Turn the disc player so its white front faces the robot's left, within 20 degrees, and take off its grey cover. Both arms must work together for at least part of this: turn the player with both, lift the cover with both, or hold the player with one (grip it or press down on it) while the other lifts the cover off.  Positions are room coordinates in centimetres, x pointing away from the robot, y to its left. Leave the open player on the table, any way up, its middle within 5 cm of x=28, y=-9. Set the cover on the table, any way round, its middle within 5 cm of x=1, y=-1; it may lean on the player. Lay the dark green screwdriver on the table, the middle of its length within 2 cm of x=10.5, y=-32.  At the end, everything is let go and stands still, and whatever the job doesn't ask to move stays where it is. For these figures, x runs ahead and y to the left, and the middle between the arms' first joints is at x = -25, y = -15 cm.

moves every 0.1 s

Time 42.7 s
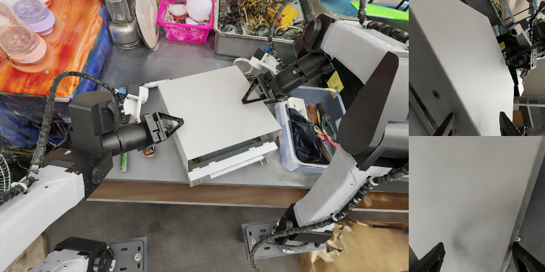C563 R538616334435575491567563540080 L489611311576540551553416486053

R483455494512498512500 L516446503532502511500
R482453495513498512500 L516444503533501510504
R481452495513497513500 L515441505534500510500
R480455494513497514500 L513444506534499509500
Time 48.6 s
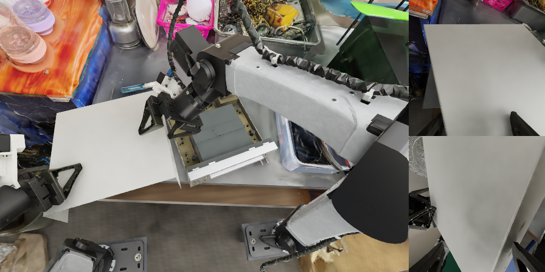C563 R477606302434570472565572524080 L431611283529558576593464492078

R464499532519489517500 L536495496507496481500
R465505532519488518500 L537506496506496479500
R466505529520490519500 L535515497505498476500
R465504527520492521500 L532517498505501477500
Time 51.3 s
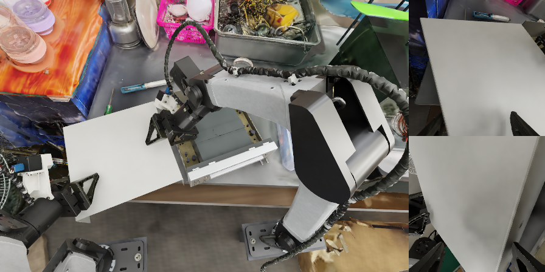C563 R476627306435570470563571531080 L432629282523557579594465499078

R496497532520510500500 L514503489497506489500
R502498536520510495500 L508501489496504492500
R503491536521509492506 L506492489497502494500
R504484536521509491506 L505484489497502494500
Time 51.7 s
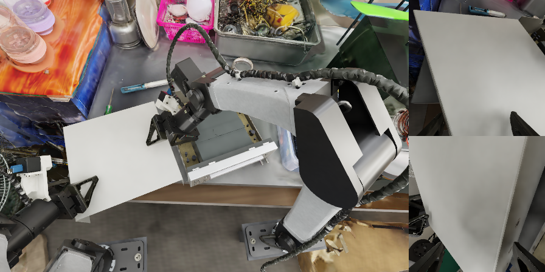C563 R476628306436571473565570530082 L432630281528557577592461495078

R503470533520507491508 L503472491498501495500
R502459529518506492500 L504463493499501494500
R504451520520501494500 L505461495496499493500
R508450510522497494500 L505462495492496492500
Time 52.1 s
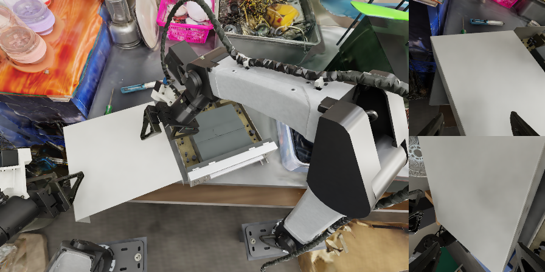C563 R476616305440575473568566533089 L427619281526557578594466494078

R519465524524494494494 L509471496490494492500
R527481543526493495494 L513482495487493491500
R530496555525494495500 L515493493486493490500
R534506563524494494500 L513498493485492490500
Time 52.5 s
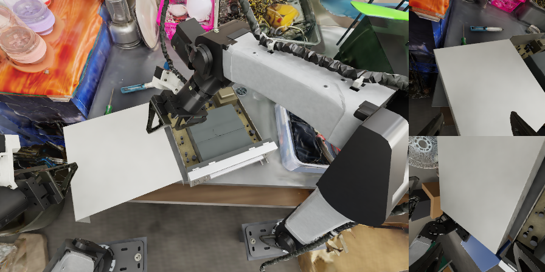C563 R482607307441577474563564544084 L428611283524560576594466498078

R533511564523492493500 L512500494485491492500
R533513566524491493500 L512501494486491493500
R527511555522493493500 L508502493488491495500
R529512554522492493493 L504502494488490496500
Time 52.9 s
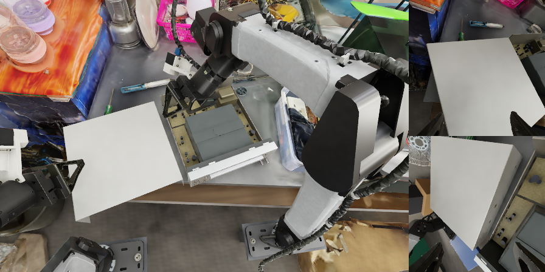C563 R489608318442578475559561554082 L432610283523565573593463504078

R531512556523491492494 L504502495487490497500
R534513561523491492500 L505501497487491498500
R539515563524489491500 L505500497486489499500
R539516561524487490500 L505499498485487500500
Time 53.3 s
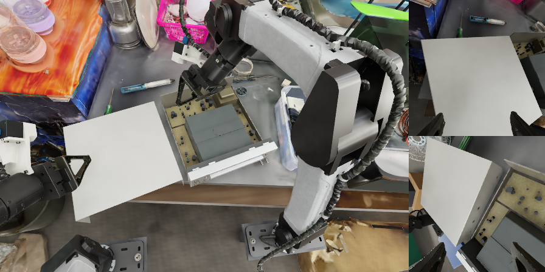C563 R495608329443579477552557564078 L436609285522570568592463509078

R534517553525484489493 L504499498485486501494
R531518546525483489493 L502499498484484501494
R528518539525483488493 L499500498484483502495
R527517539525483488500 L498500498484482502500
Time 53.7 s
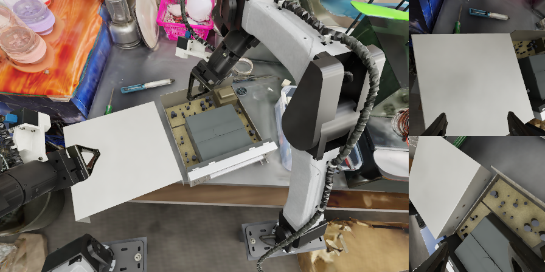C563 R499609335446581477542550576070 L440607287519576563592464515072

R527517540525484488495 L497501498484482503500
R527517542525484488500 L496501498484482504500
R528518541524485488495 L496500498484482505500
R528518542524485488500 L496499498484482505500
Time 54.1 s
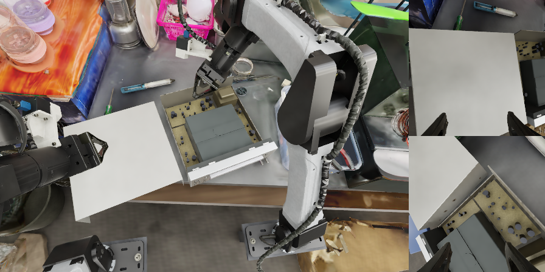C563 R501611338450584479528539587064 L444606290514582555591467526071

R528518541524485488495 L495500496484482505494
R528518542525485488500 L495501494484483505494
R528517542525485488495 L495501493484483506495
R528517543525485487500 L496500492483484507500
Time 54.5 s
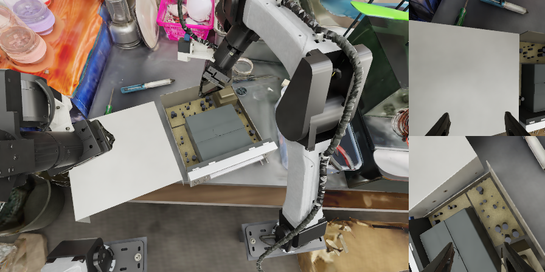C563 R504613341453586480514529595059 L448605294510588546588471537065

R528516545525485487495 L496499492484485507500
R528517544525485487500 L495498492484485507500
R529517544524485488495 L494499491484485508500
R530516544525485488500 L495499490483486508500
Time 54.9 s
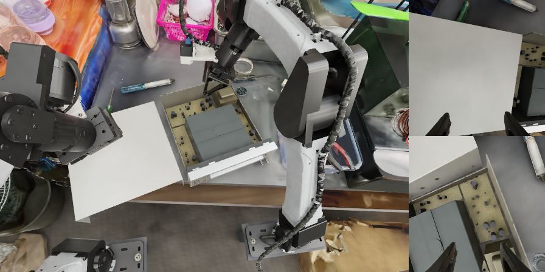C563 R506614345457589483498518598053 L452604296505593537585476547064

R529516546525485488495 L494499490483486508495
R529515546526485488500 L494499489483487509495
R528515546525486488495 L493499488484487509495
R527514545524488488500 L492499487485489509500
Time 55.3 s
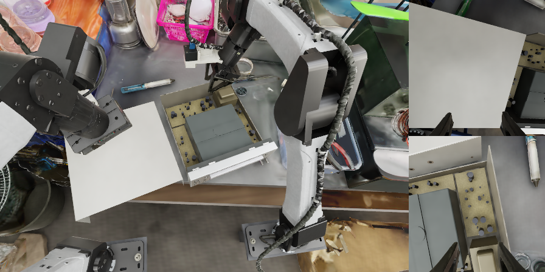C563 R509616348459590487480505598046 L456603299502596526581483557058

R527514544522490488500 L490498486486490509500
R526513543522491488500 L489498486487491509500
R526513543522492488500 L490498486487491509500
R527512543522492488500 L490498486486492509500
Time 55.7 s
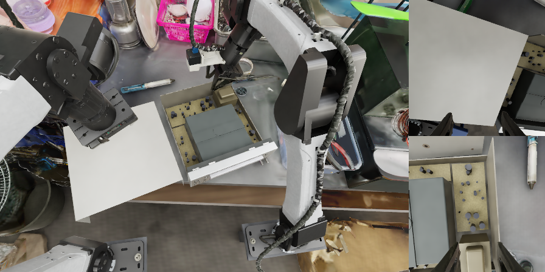C563 R510617351460591490469497595045 L458602301500598520577487562057

R526512540519495488500 L488498486488493509500
R525512537517498488500 L485499484490494509500
R523511535515501488500 L484500482491496509500
R522510534514502488500 L484499483492497509500
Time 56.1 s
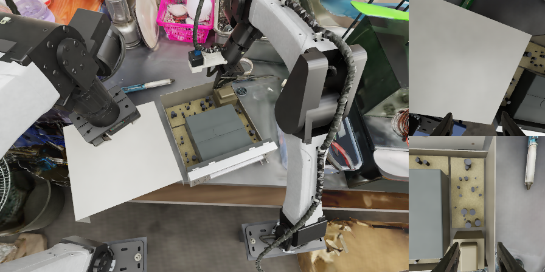C563 R511617353461592492464493593045 L459602301499599516575490565057

R522510533514503489500 L484499485493497509500
R521510533513503489500 L484499485493497508500
R520509530512503490500 L486500486494498507500
R517507525510503490500 L489500488494499506500
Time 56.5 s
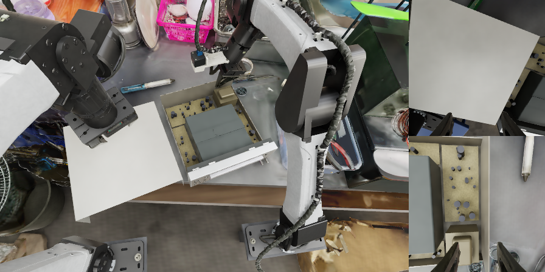C563 R514620357464593497465489593045 L457602299494599514575495566057

R512504519509502492500 L492500491495499504500
R508501513507501494500 L495500494497499502500
R506500508505501495500 L498501496
R504499503502501497500
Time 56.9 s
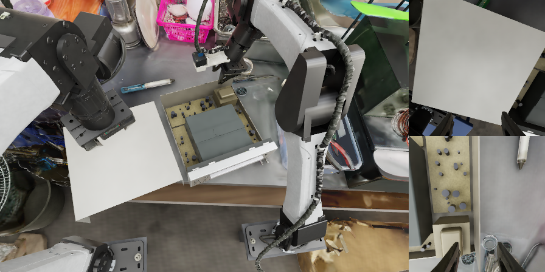C563 R516621361469595504465485592045 L456602297491599510574500567057

R502499500
R500498498
R499498497
R498498497
R498498497
R499498498
R499498498
R499498498
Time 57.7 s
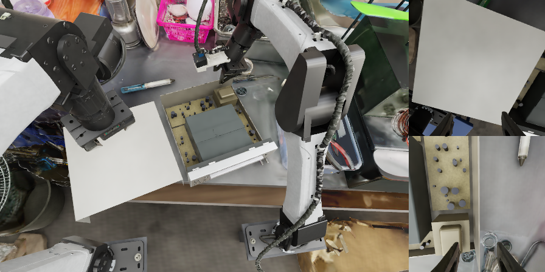C563 R517621362471595504465485592045 L455602297491599510574500567057

R499498498
R499498499
R499498499
R499498499
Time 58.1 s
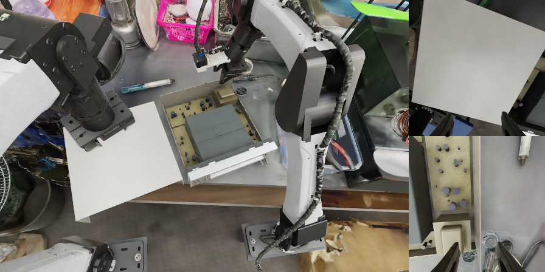C563 R517621361471596504465486593045 L456602297491599510574500567057

R499498500
R499498500
R491505498499500495492
R483512497498500489492
R478520496498501484491
R478530495496501482495
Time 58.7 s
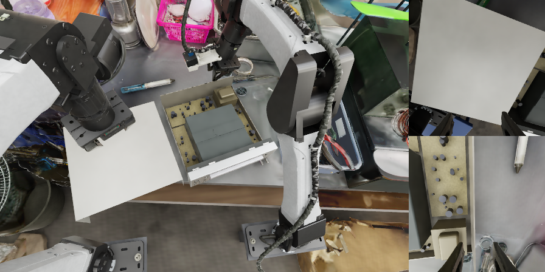C563 R510620361476597505464486592035 L456602297491599510574500567057

R490533494494502483500
R502532499495503485500
R508528501496504487500
R509525502497503488500
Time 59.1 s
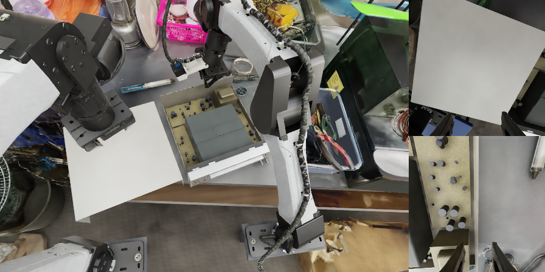C563 R507626359487599502464493593033 L456602297491599510574500567057

R507522501498502491500
R506521500498501492500
R504521499498500492500
R503524499497500492500
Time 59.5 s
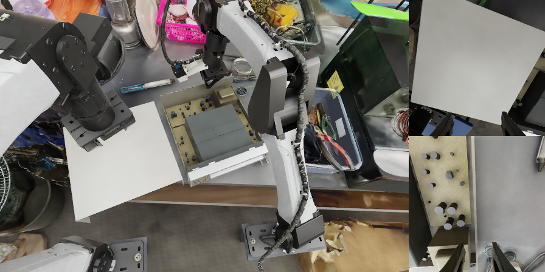C563 R508628360491600502466495594033 L456602297491599510574500567057

R503526499497500491500
R503527500497500491500
R503522500497500493500
R503516500498499494500
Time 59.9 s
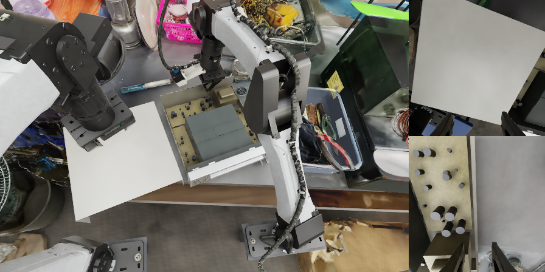C563 R508632360495600501466498594033 L456602297491599510574500567057

R504513500498499495500
R504513499498499495500
R503514499498499496500
R503515499498499496500
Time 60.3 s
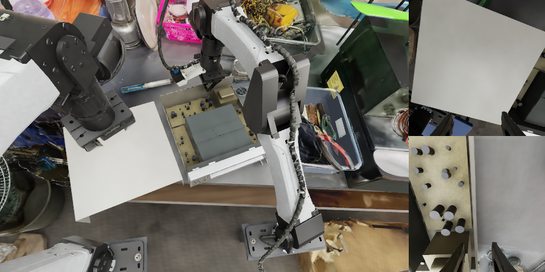C563 R509632360497600501466498594033 L456602297491599510574500567057

R502513499498499496500
R501509499
R501504500
hold
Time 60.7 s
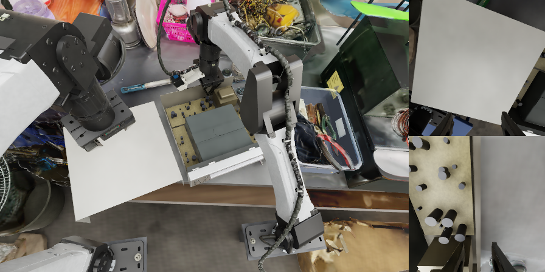C563 R509636360500600498465502594033 L456602297491599510574500567057

R500496501
R500497501
R500498500
R500498500
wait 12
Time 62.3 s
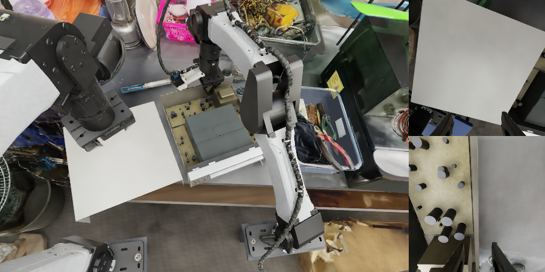C563 R509636360500600499465501594033 L456602297491599510574500567057

R500499500500500501466
R500499500500500501466
R500499500500500501488
hold
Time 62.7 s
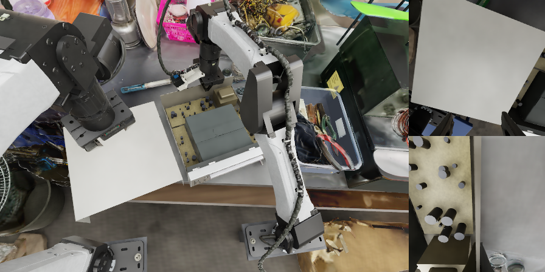C563 R509636360500600499464501593002 L456602297491599510574500567057

hold
hold
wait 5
R499499499
hold
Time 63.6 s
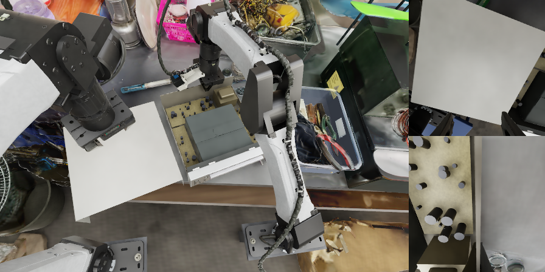C563 R509636360500600499464501593002 L456602297491599510574500567057

hold
hold
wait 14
R500491498504501501498
R500482496507501503498
